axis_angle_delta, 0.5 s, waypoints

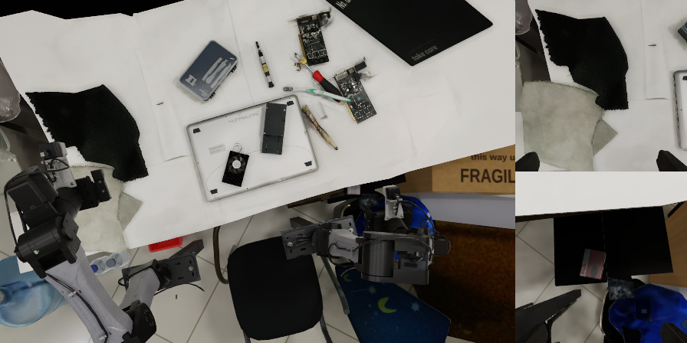R 42 -429 292, 56 -1 -83, -8 -100 -4, 88. L 274 281 633, 49 2 -87, 1 -100 -2, 92. Camera 144 -79 1554, 6 -2 -100, -23 -97 0

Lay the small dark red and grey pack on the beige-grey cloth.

right position: -0.6 0.8 -8.3; rotation: -0.31 -0.94 -0.12 5.4; gripper: 8.7
